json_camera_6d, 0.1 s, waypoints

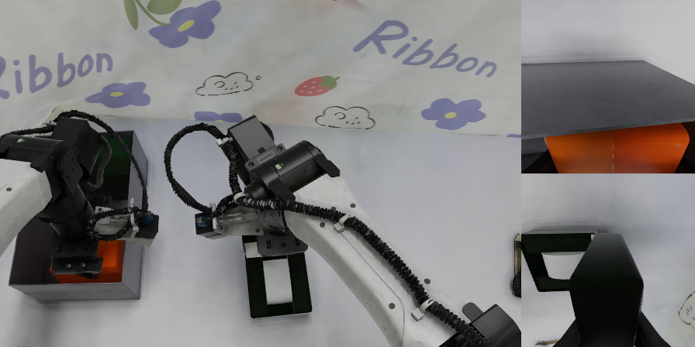R 25 84 724, 0 31 95, -10 -95 31, 39. L -263 122 758, 0 56 83, 5 83 -56, 77. Camera 826, 0 -44 -90
{"right": {"position": [0.025, 0.084, 0.724], "rotation": [-0.995, 0.096, -0.036, -0.102, -0.946, 0.309], "gripper": 0.039}, "left": {"position": [-0.263, 0.122, 0.758], "rotation": [0.999, -0.047, 0.026, 0.054, 0.826, -0.561], "gripper": 0.077}}

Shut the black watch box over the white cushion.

{"right": {"position": [0.028, 0.092, 0.718], "rotation": [-0.995, 0.092, -0.044, -0.101, -0.945, 0.312], "gripper": 0.023}, "left": {"position": [-0.263, 0.123, 0.758], "rotation": [0.999, -0.045, 0.023, 0.050, 0.824, -0.565], "gripper": 0.057}}
